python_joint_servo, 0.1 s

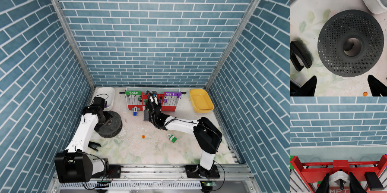R joints 50 107 69 26 52 10, 422 -3 229, 99 -3 -14, -3 -100 0, 32. L joints 2 74 63 -64 -6 -49, 259 331 157, 25 12 -96, 77 -63 13, 86. Camera -126 60 893, 64 -1 -77, 0 -100 1
right.servo_j([0.873, 1.876, 1.201, 0.455, 0.902, 0.168])
right.gripper.move(0.032)
left.servo_j([0.041, 1.293, 1.102, -1.125, -0.109, -0.858])
left.gripper.move(0.086)

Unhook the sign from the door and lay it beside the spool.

right.servo_j([0.938, 1.775, 1.123, 0.416, 0.961, 0.200])
right.gripper.move(0.000)
left.servo_j([0.035, 1.228, 1.034, -1.055, 0.071, -0.673])
